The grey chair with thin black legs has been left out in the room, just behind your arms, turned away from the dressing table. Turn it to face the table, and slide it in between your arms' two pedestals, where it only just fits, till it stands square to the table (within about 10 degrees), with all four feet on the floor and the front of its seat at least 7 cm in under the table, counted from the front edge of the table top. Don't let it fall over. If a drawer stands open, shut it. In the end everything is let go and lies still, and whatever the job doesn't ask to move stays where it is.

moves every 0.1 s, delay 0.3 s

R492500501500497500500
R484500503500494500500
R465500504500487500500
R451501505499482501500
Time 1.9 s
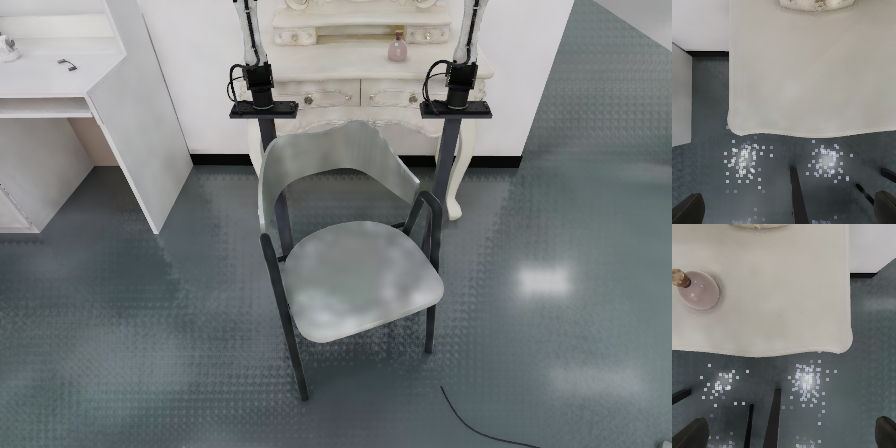C543 R604569607504588548600499495094 L430567617502587549600500496094

R433502503498477502500
R421503500497475503500
R412504492495475504500
R410503486495477505500
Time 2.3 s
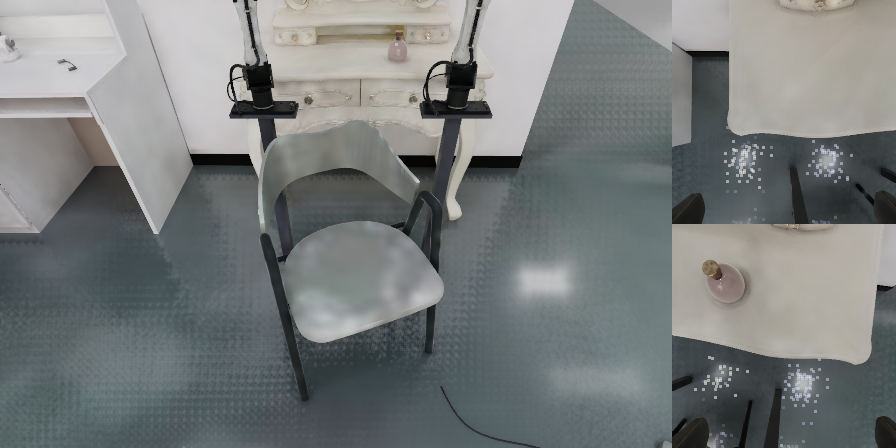C543 R589569609493588547599499516094 L430567617502587549600500496094

R412501477493481505500
R414501471492483505500
R418503463491486504495
R422507455489489502495
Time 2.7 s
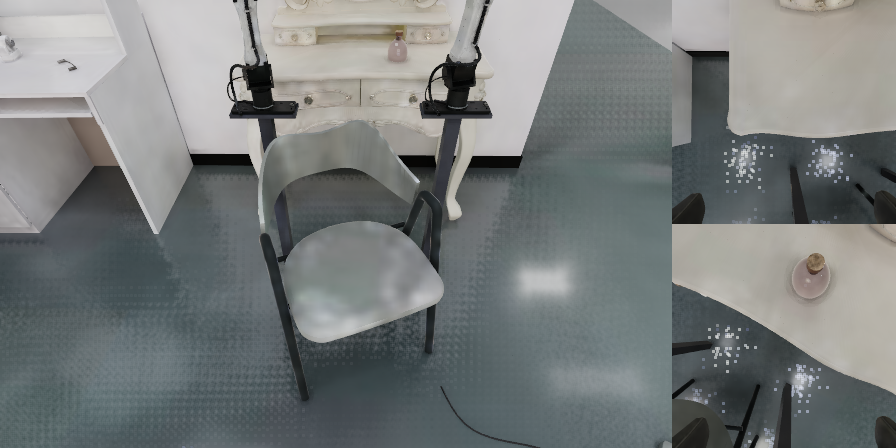C543 R557572606476590536588505548094 L430567617502587549600500496094

R428509447488492500500
R432510443487494499500
R441514436487496496500
R447516431487497494500
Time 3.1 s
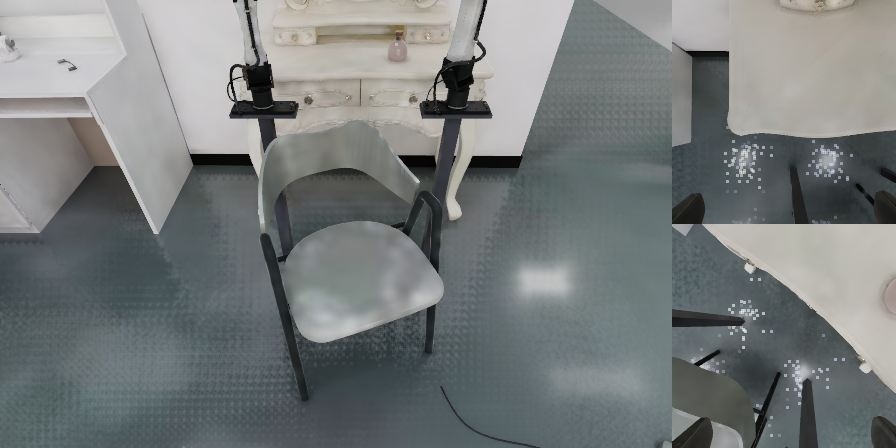C543 R528575592467592520575513565090 L430567617502587549600500496094

R455518425488499492495
R460519423489501491495
R469522420491502489500
R476524419492503488500
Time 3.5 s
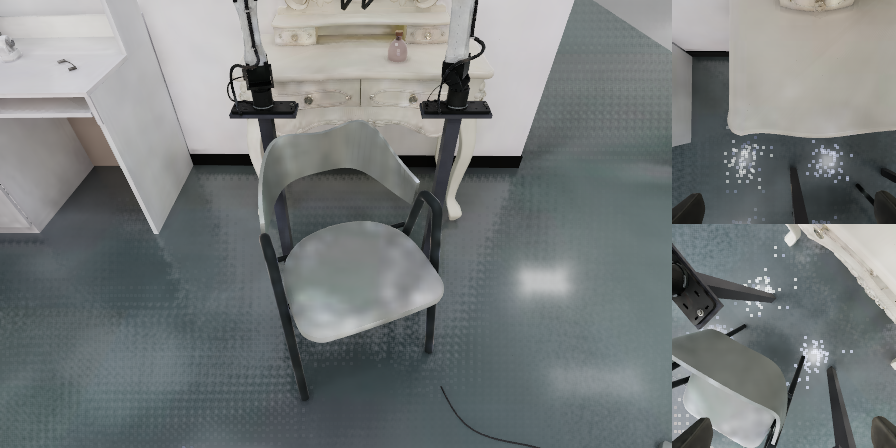C543 R505581570468595504566519573088 L430567617502587549600500496094

R485526417494505486500
R490527417496506486500
R498529417499507485495
R506532418500507484495
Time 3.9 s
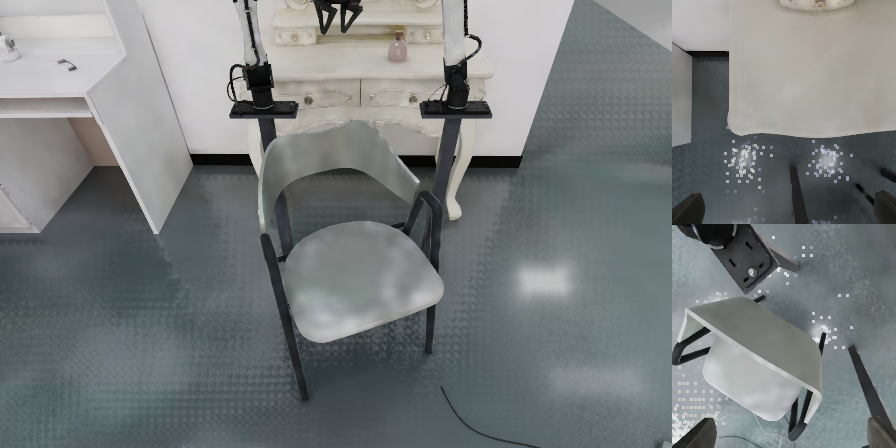C543 R493589541477597493563520575085 L430567617502587549600500496094

R516534420503508484500
R522536423505509484500
R530538426508510484500
R535540429510510485500
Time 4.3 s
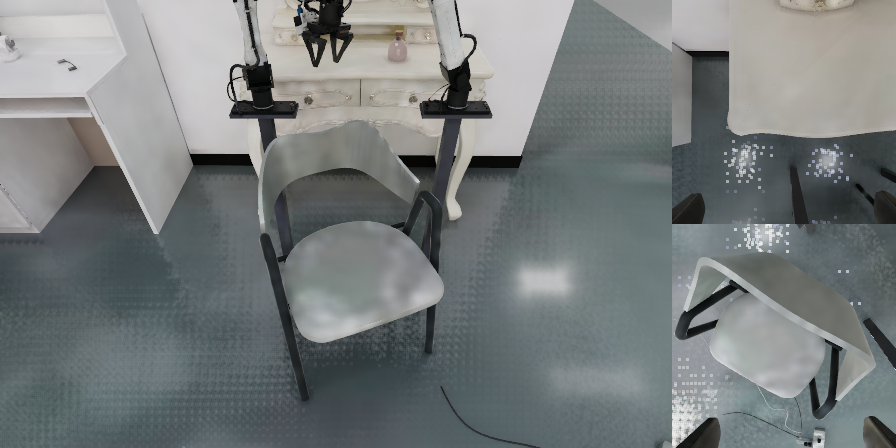C543 R490600511490599490564515576081 L430567617502587549600500496094

R544543435512511485500
R549544440514511486500
R555546447517511487495
R558548452519511489495
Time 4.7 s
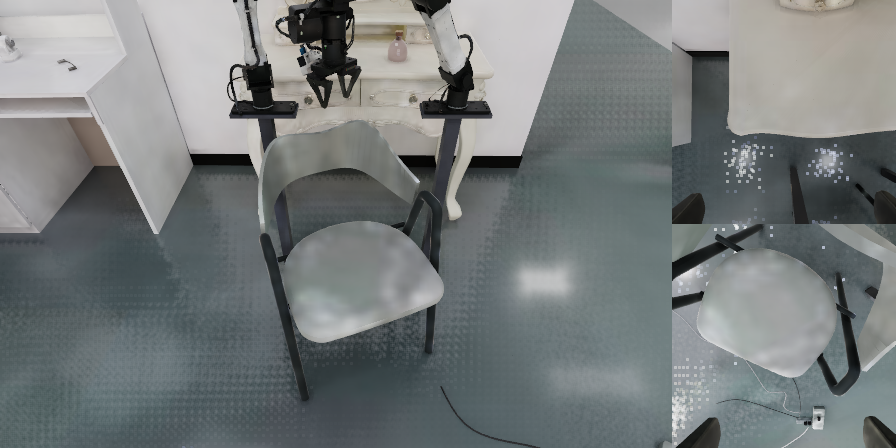C543 R498614483503600494566502575081 L430567617502587549600500496094

R565552462522512491500
R568553470524512492500
R571556484527512494500
R572561495529512496500
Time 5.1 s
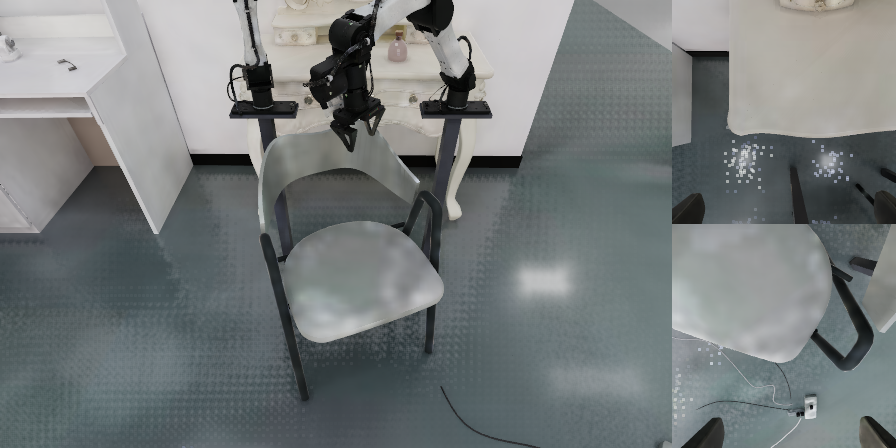C543 R516630461515599507568485572077 L430567617502587549600500496094

R571562514532511497500
R569563528533510499500
R555553542531508499500
R542544548529507499500
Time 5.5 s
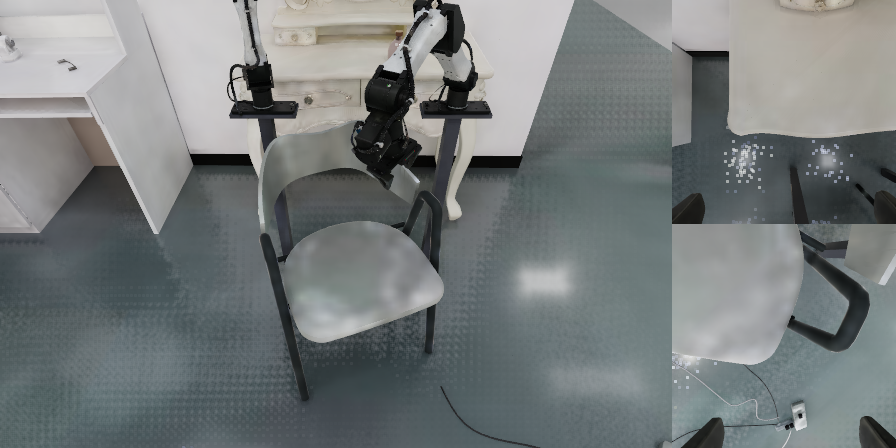C543 R539648452522594526570466563077 L430567617502587549600500496094

R526528545523506499500
R517517540519504499500
R510507530515503500500
R506501523512502500500
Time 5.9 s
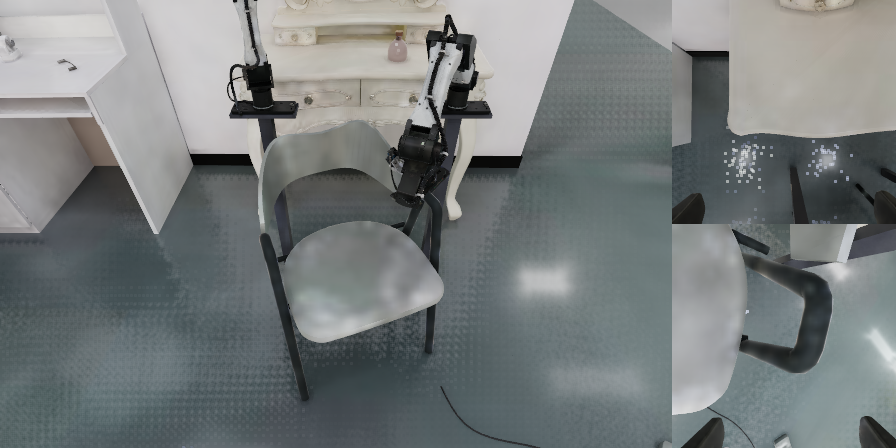C543 R555664461527585546571450550077 L430567617502587549600500496094

R505499520511501500500
R505498521511501499500
R505497521512500499500
R505496521512500499500
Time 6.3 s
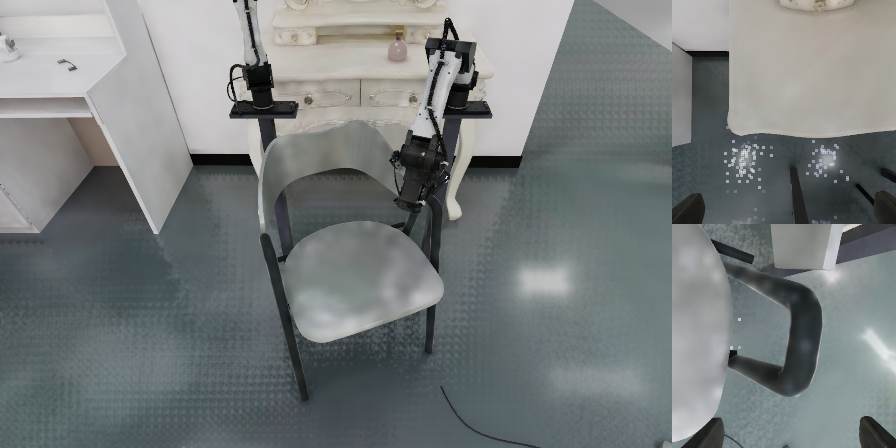C543 R556667463527584548572450547077 L430567617502587549600500496094

R505496520511500498500
R506494518510500498500
R506492515508500498500
R505492512507500498500
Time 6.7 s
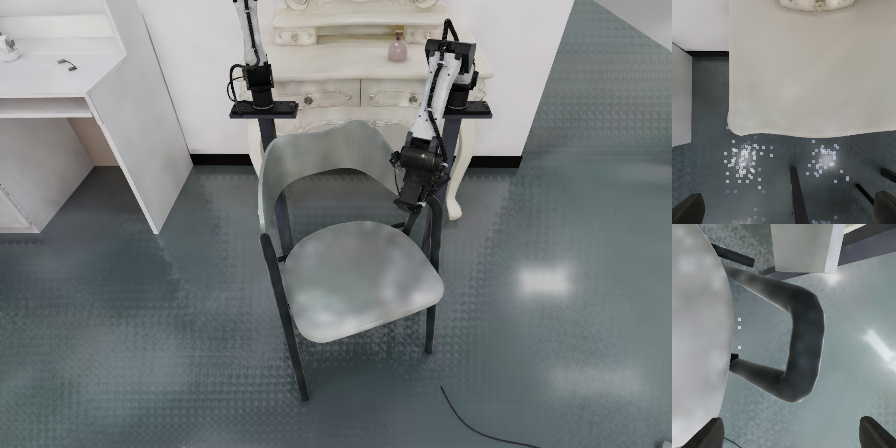C543 R556668464526583550573449546077 L430567617502587549600500496094

R504493508505501498500
R503496504503501499500
R502498501
hold
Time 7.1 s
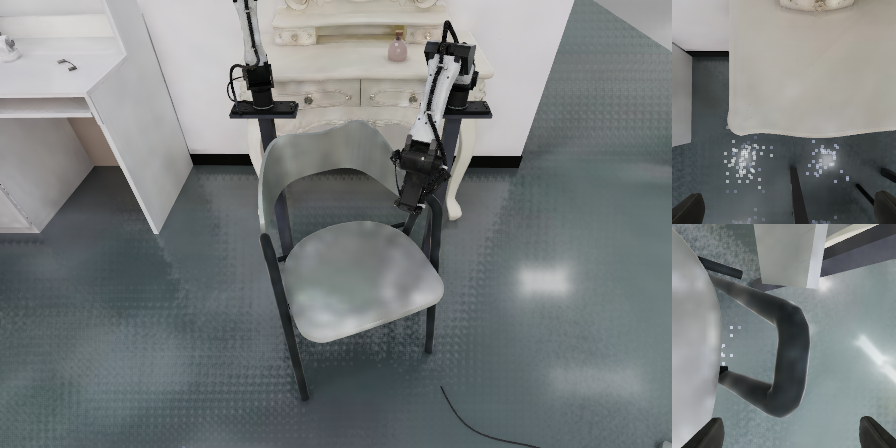C543 R557666468528579555572445543077 L430567617502587549600500496094

R500500498
R500501498
R500501498
R500501498
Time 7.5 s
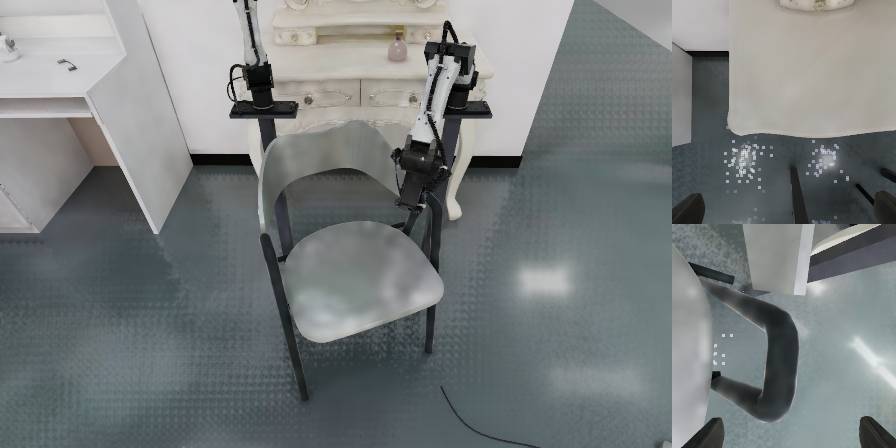C543 R558666469528578556571444542077 L430567617502587549600500496094

R500501498
R500501498
R500500498
R500501498
R500501498
R500500498
R500500498
R503506500
R505511503
R510523509
R514535515
R511531510498502501500
R509534508496502500500
R505524500494502501500
R503517498494502501500
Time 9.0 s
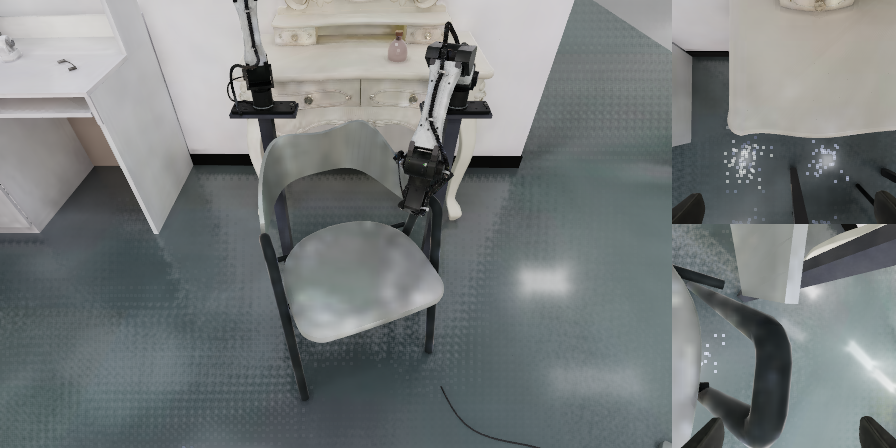C543 R562672475529575560570441540077 L430567617502587549600500496094

R501511496495502501500
R501507495496502501500
R501505496497502501500
R501505497497502500500
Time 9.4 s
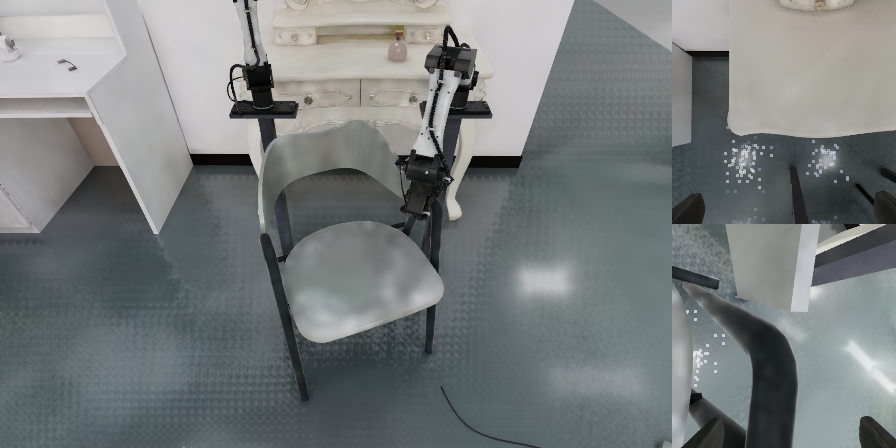C543 R562676476529576558570442542077 L430567617502587549600500496094

R501504498
R501502498
hold
R499499498
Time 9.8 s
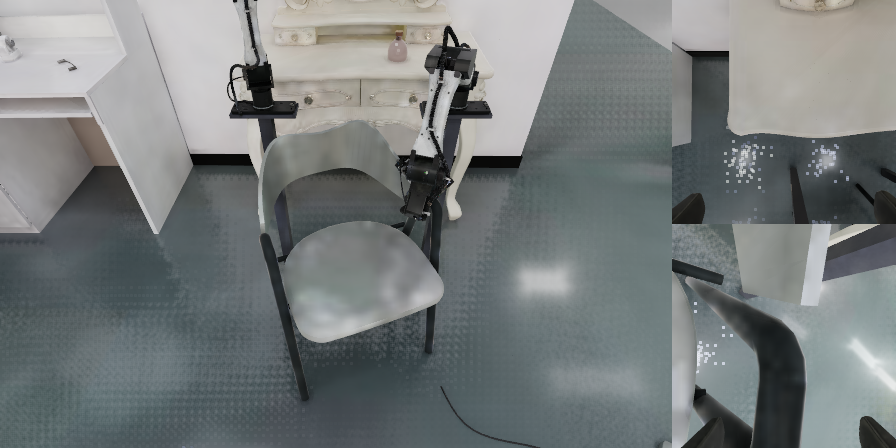C543 R563678475529577556570443542077 L430567617502587549600500496094

hold
hold
hold
hold
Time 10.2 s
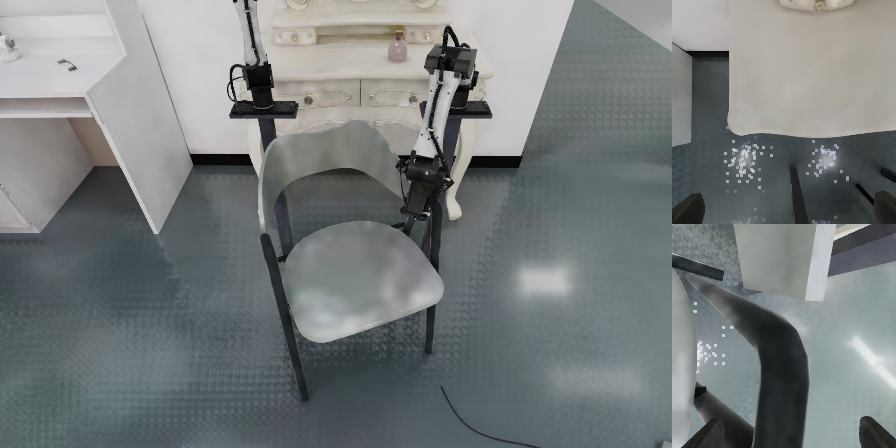C543 R563678475530578555570443542077 L430567617502587549600500496094

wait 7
R501502502500500501500
R502505504501499501500
R504513509501496502500
R506520512501493503500
R507524514500493503500
R505526513500494503500
R501523511500496503500
R499521509500497503500
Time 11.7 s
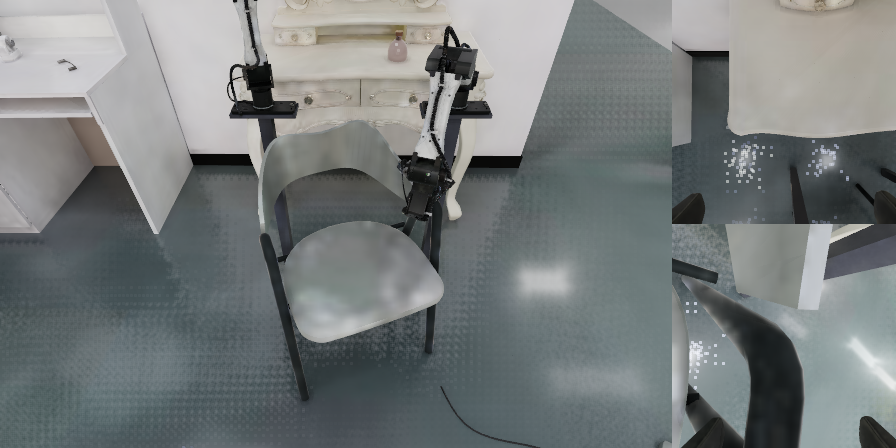C543 R566681478528577557569443543077 L430567617502587549600500496094

R499516509501497503460
R499513508502497502460
R500510509503497501460
R507503513506498497460
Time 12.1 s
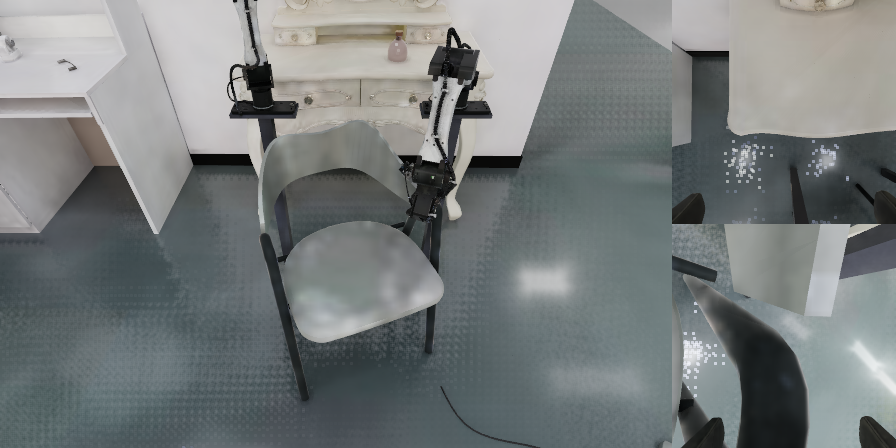C543 R566685479526580555570446546058 L430567617502587549600500496094

R507503513506497496461
R507503513506497496461
R507503513506497496461
R507500513505495496490
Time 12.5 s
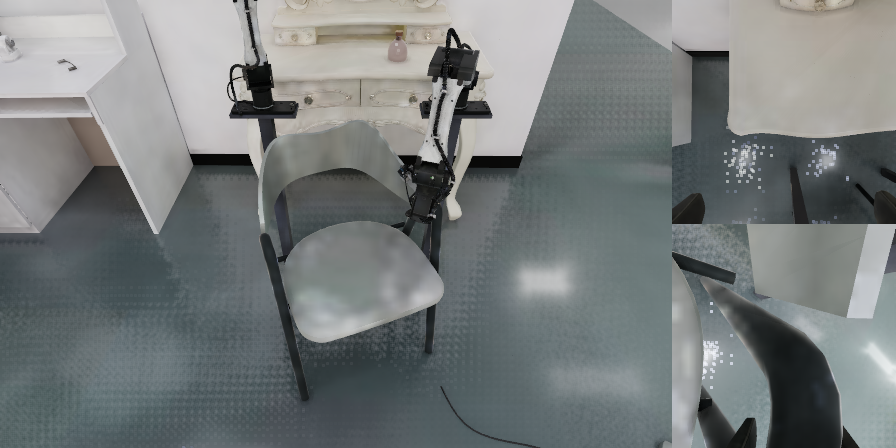C543 R564686478522582553573450547040 L430567617502587549600500496094

R507497513505493496490
R507494513506491496490
R507491513505489496490
R507491514505489496490
R507492514505489496490
R505492513505488496490
R505492515505488496490
R504492516505487496490
R504492518505486496490
R503492521505485496490
R502492522505484496490
R500492523505483496490
R498492523505482496490
R497492525505481495490
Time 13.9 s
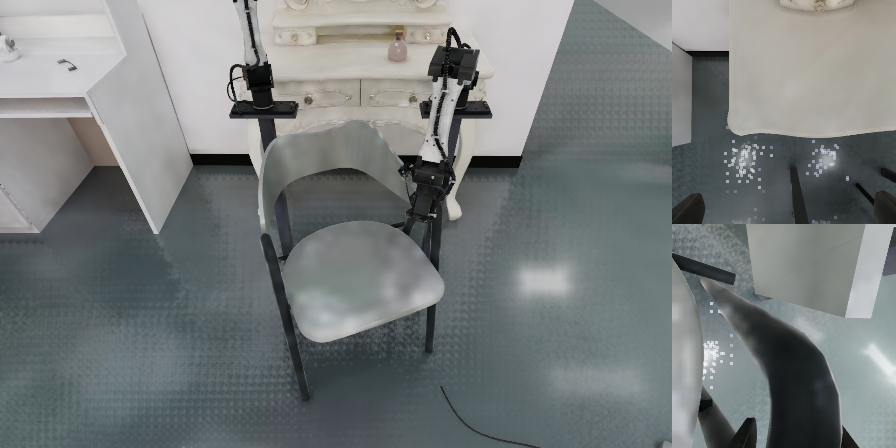C543 R564686479522581554573450547039 L430567617502587549600500496094

R495492525504479495490
R492492527504478495490
R490492527504476494490
R487492527504474494490
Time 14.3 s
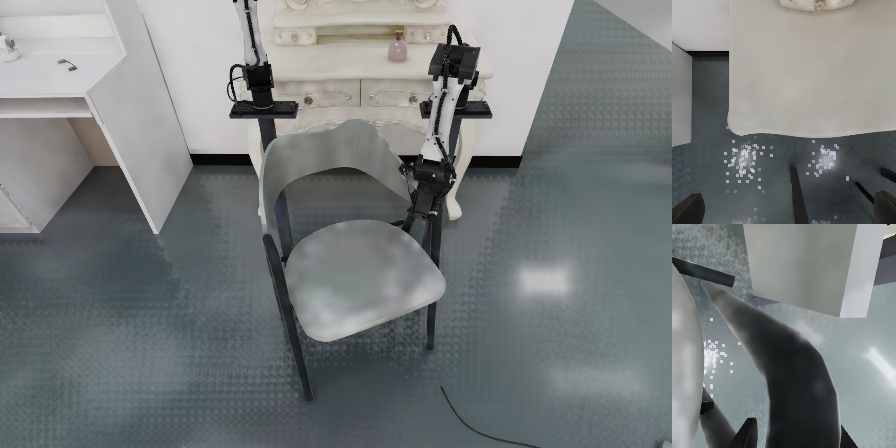C543 R565686482520581555573450547038 L430567617502587549600500496094

R485492527503473493490
R482492528503471492490
R500500500500500500490
R500500500
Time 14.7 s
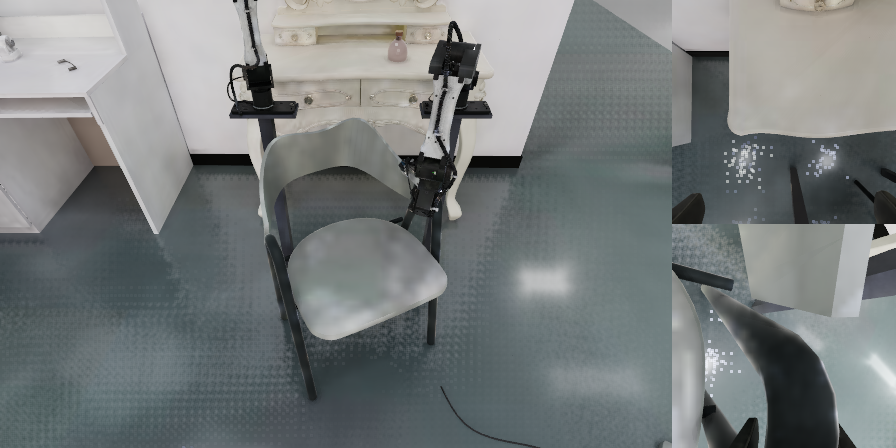C543 R565686486517581557573451548037 L430567617502587549600500496094

R500495494
R499495494
R499495494
R498494494500497500490
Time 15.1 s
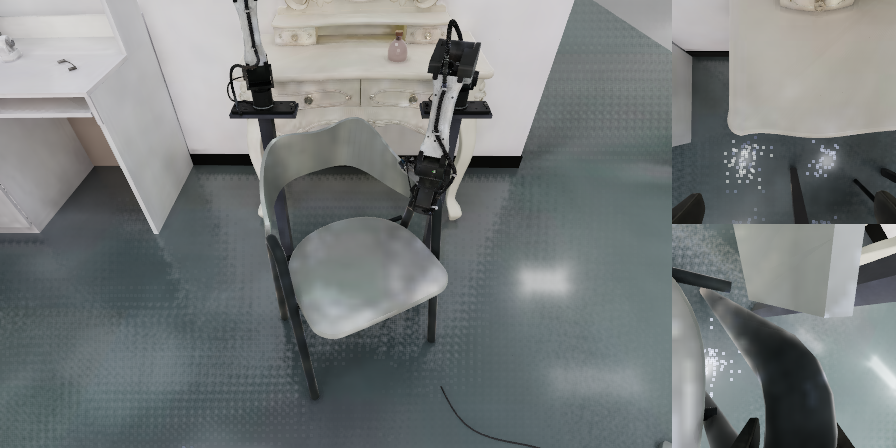C543 R565686488517580557573451547036 L430567617502587549600500496094

R498494494500494500490
R498494494500491500490
R498493494500488499490
R498493494500485499490
R498492494500482499490
R498492495500480499490
R498491495500477499490
R497491495500477499490
R497491496500477499490
R497491497500477499490
R496491498500476499490
R496491500500476498490
R495491501500475498490
R494491503500474498490
R493491506500473498490
R492491508500471498490
R490491508500471498490
R488491509500470497490
R487490509500469496490
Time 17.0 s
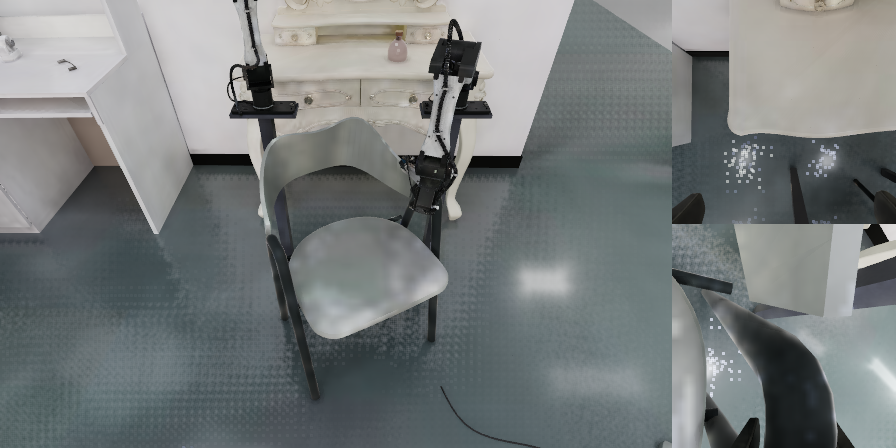C543 R565686489515580558573452548036 L430567617502587549600500496094

R485490511500468495490
R483490512500467494490
R481490514500466493490
R479490514500465492490
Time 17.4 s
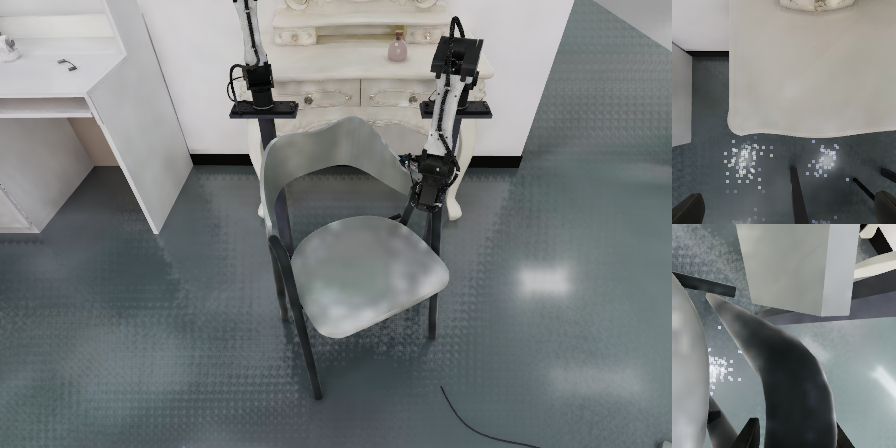C543 R564686492510580559573454551036 L430567617502587549600500496094

R477490514501464491490
R475489514501463491490
R473489514501462490490
R472489514501460490490
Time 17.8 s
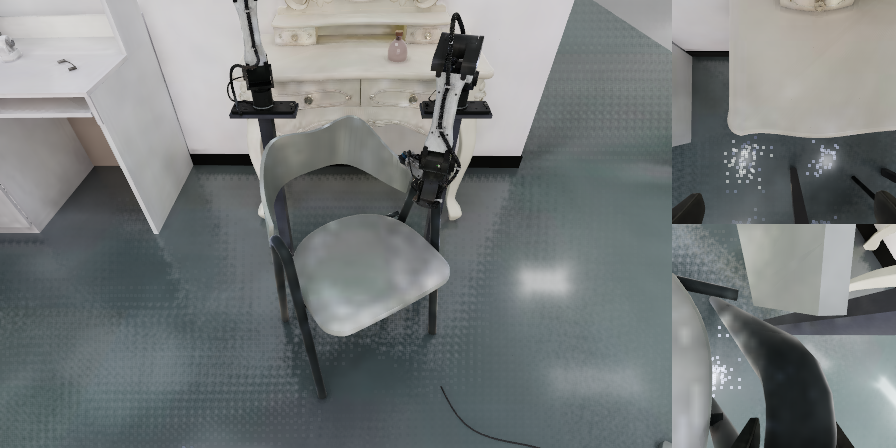C543 R563686496506580559571455554036 L430567617502587549600500496094

R471489512501460490490
R470489510501459490490
R469488509501459490490
R468488508501458490490
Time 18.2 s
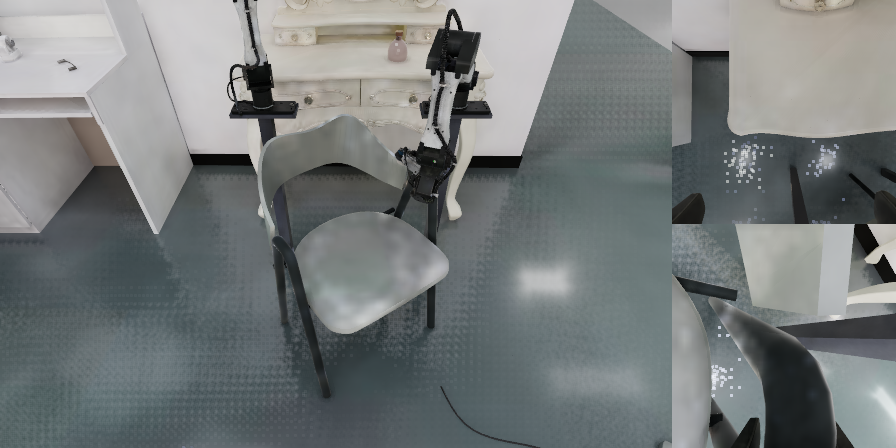C543 R561686502503580560568454558035 L430567617502587549600500496094

R468488506502457490490
R467488505502457490490
R466487503502456489490
R465487503502455489490
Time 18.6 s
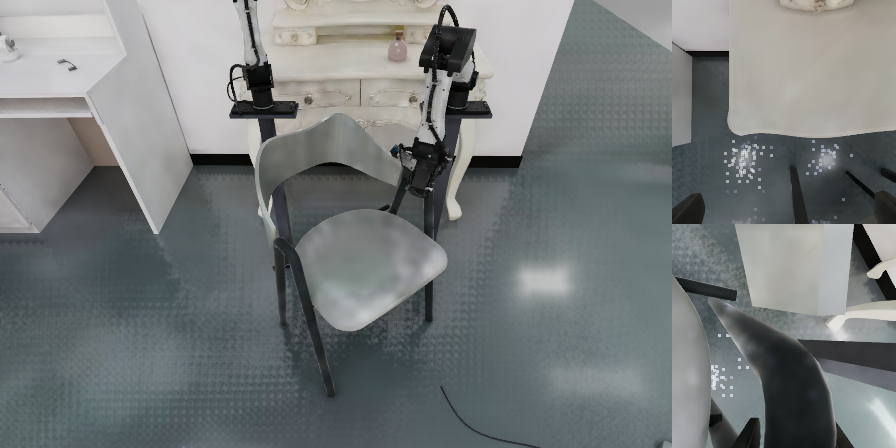C543 R558686508499580560564454562035 L430567617502587549600500496094

R464487502503455489490
R464487500503454489490
R464487499503454489490
R464486499504454489490
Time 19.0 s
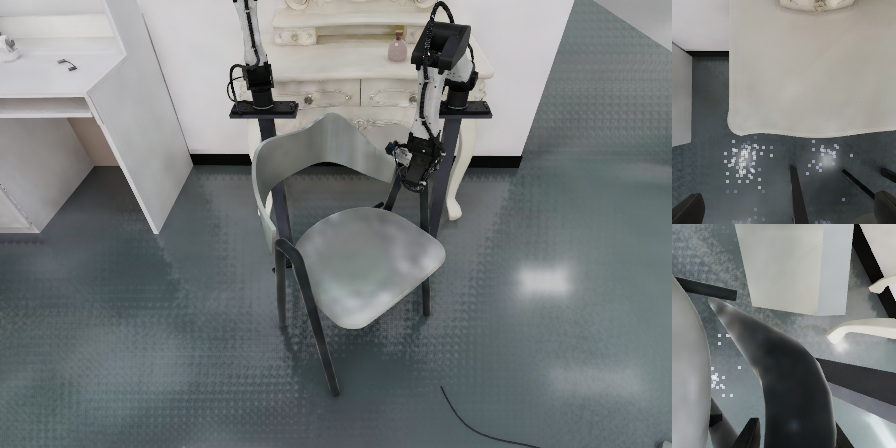C543 R554686513495580560560454566035 L430567617502587549600500496094

R462486498504453489490
R461486499505452488490
R459485500505451488490
R457485501506450488490
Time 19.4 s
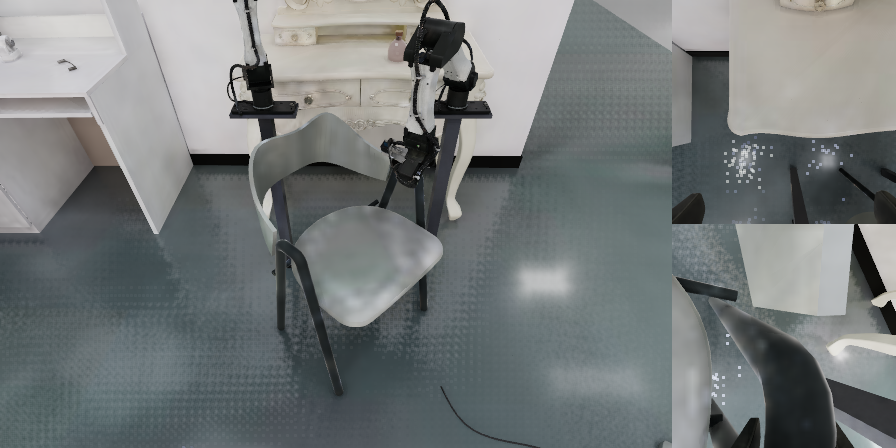C543 R551686517491580559556455569035 L430567617502587549600500496094

R454485502506448488490
R451485503507447488490
R447484505507445488490
R444484506507443488490
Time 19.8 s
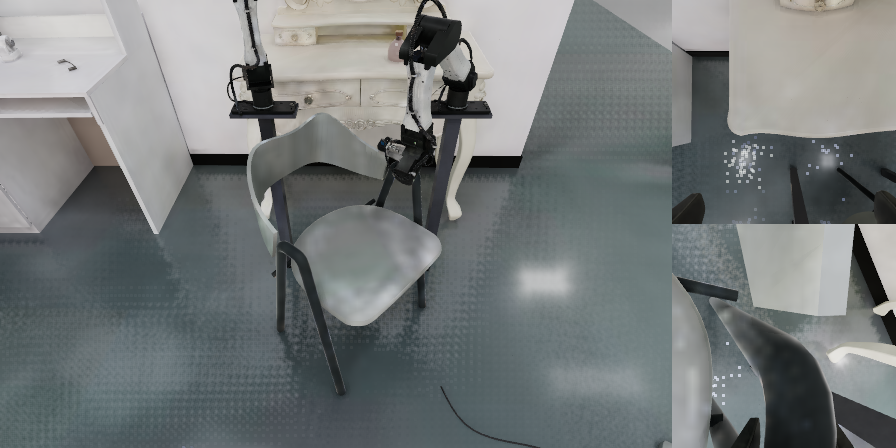C543 R549686519489580559554455571036 L430567617502587549600500496094

R440484507508441488490
R436484509508440488490
R433484510508438488490
R429483512509436488490
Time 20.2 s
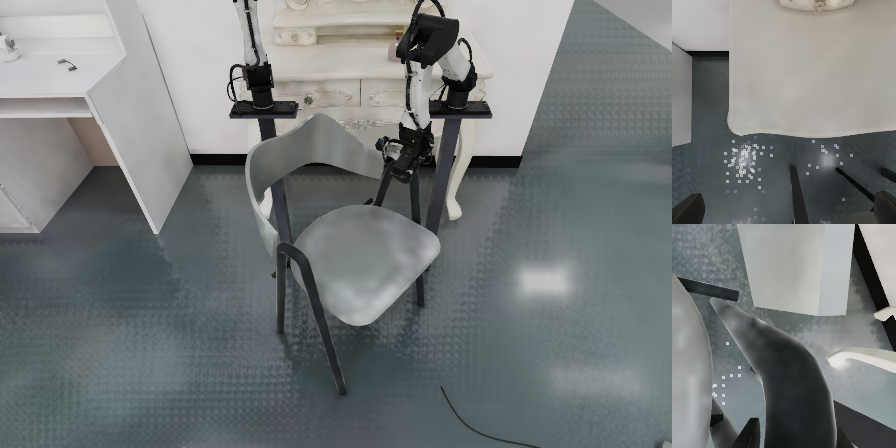C543 R547686520488580559552455573036 L430567617502587549600500496094

R431484511509436488490
R427483513509434488490
R428483512509435487490
R429483512509435487490
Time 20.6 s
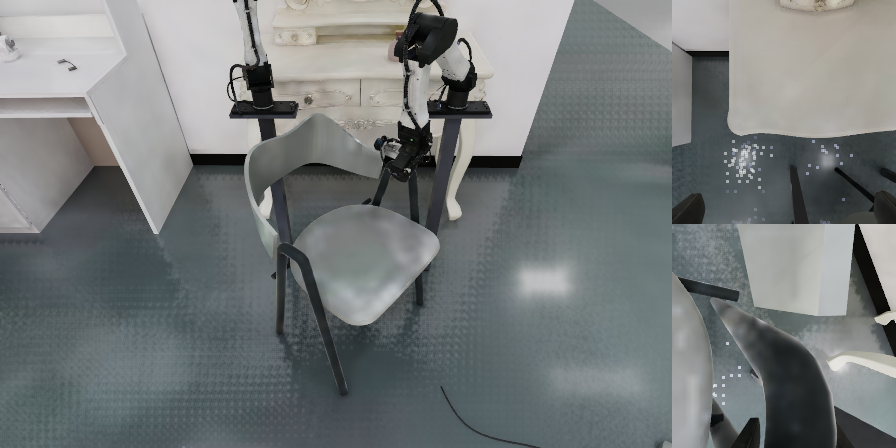C543 R546686521487580558551455574036 L430567617502587549600500496094

R430483511509436487490
R426483513510433487490
R427483513510434487490
R428483512510434487490
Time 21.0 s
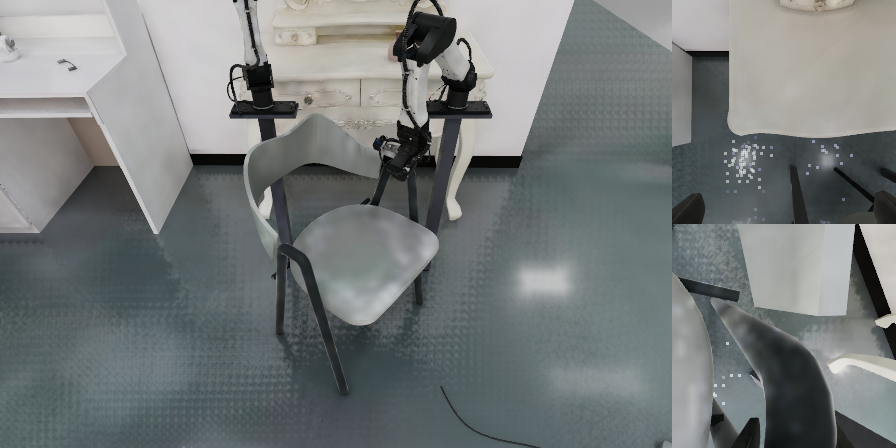C543 R545686521486580558550455574036 L430567617502587549600500496094

R429483512510434487490
R429483511510435487490
R430483511510435487490
R431483511510435487490
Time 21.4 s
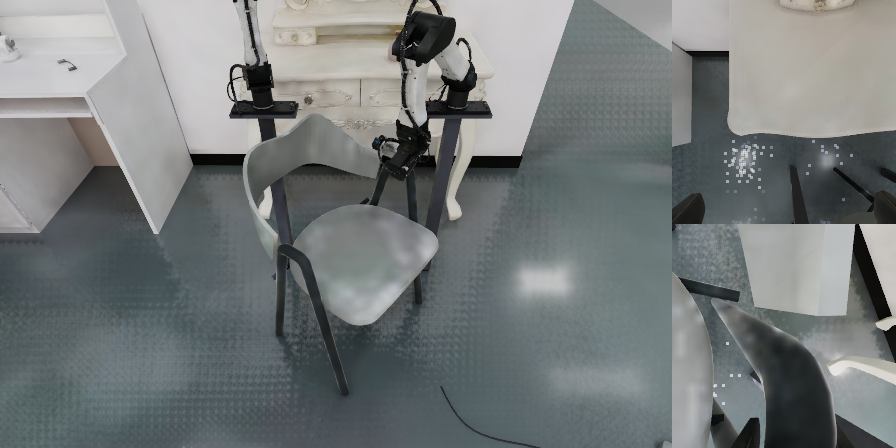C543 R544686521485580558549455575036 L430567617502587549600500496094

R427483512510433487490
R427483512510433487490
R428483512510434487490
R429483512511435487490
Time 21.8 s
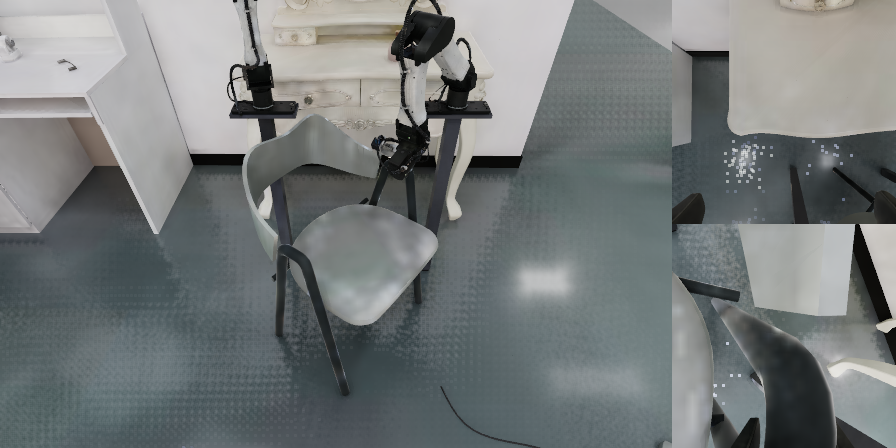C543 R544686522484580558549455575036 L430567617502587549600500496094

R431483513511436487490
R429483515512435486490
R431483515512436486490
R429483516513435486490
